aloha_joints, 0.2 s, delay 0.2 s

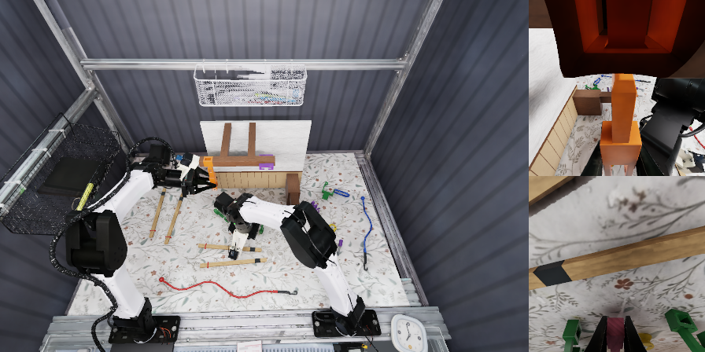R joints 49 125 93 -53 9 -110, 306 4 25, 18 -4 -98, 36 93 3, 13. L joints -5 105 85 -42 80 61, 374 103 260, -1 -99 -16, -100 1 0, 25. Camera -131 -53 891, 64 -2 -77, -2 -100 0
[-0.088, 1.829, 1.489, -0.726, 1.392, 1.064, 0.27, 0.860, 2.179, 1.629, -0.931, 0.164, -1.922, 0.14]

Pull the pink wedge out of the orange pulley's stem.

[-0.088, 1.829, 1.489, -0.726, 1.392, 1.064, 0.00, 0.860, 2.178, 1.628, -0.962, 0.166, -1.930, 0.00]
